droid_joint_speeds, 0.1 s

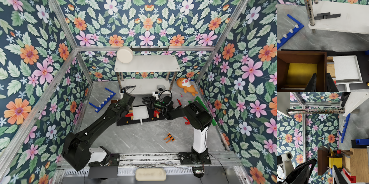R joints 30 115 50 66 -39 90, 383 29 173, 37 93 0, 0 0 -100, 39. L joints -34 75 61 -35 -25 -30, 334 167 209, 71 4 -70, 8 -100 3, 19. Camera -125 84 908, 63 -1 -78, -2 -100 0

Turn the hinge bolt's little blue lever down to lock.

[0.00, 0.00, 0.00, 0.00, 0.00, 0.00, 0.58, -0.03, 0.00, -0.05, 0.04, 0.00, 0.01, 0.78]
